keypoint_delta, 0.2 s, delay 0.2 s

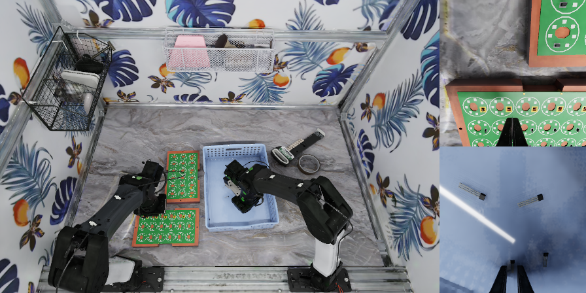R 116 965 364, 0 100 0, 76 0 65, 12. L -209 919 325, 2 100 6, 100 -2 3, 2. Camera 981, 2 84 55, 100 -2 0

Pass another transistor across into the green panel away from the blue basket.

R500500500497500497503500503 L498501498496500499505500499
